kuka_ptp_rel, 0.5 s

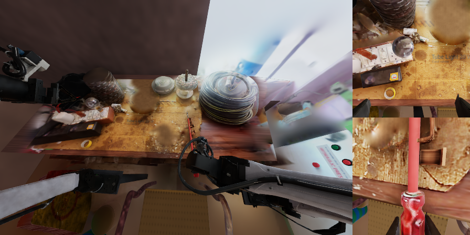R joints 74 97 53 -27 11 68, 121 -68 20, 26 27 -93, 12 -96 -25, 26. L joints 13 77 99 -85 6 11, 271 447 298, 46 1 -89, 2 -100 0, 92. Camera 62 6 559, 49 5 -87, 6 -100 -3

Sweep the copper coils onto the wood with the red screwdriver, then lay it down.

R: PTP_REL {A1 -7.61, A2 -13.25, A3 -12.12, A4 -3.04, A5 -4.20, A6 -11.28}
R: GRIP(0.0)
